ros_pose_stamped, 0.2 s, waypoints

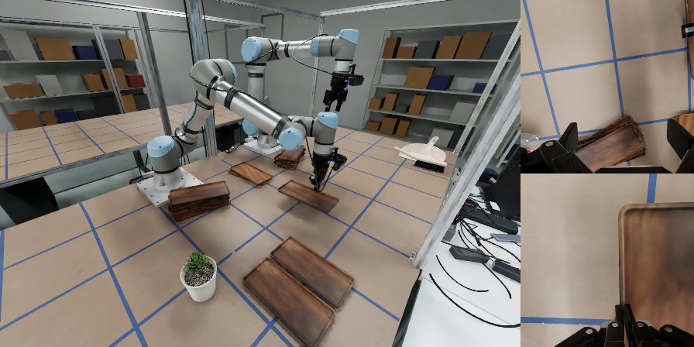R 603 34 78, 0 -1 -100, 6 -100 1, 6. L 505 267 354, -6 -4 -100, -12 -99 5, 87. Camera 958 -691 592, -61 62 -50, 72 70 0
right_pose: {position: {x: 0.6029, y: 0.0345, z: 0.0776}, orientation: {x: 1.000, y: 0.029, z: 0.002, w: 0.003}}
right_gripper: {position: 0.0060}
left_pose: {position: {x: 0.5047, y: 0.2671, z: 0.3540}, orientation: {x: 0.998, y: -0.058, z: -0.028, w: 0.021}}
left_gripper: {position: 0.0874}

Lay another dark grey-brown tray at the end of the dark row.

right_pose: {position: {x: 0.7068, y: -0.0244, z: 0.0637}, orientation: {x: 1.000, y: 0.029, z: 0.001, w: 0.002}}
right_gripper: {position: 0.0003}
left_pose: {position: {x: 0.5048, y: 0.2671, z: 0.3540}, orientation: {x: 0.998, y: -0.058, z: -0.028, w: 0.021}}
left_gripper: {position: 0.0875}
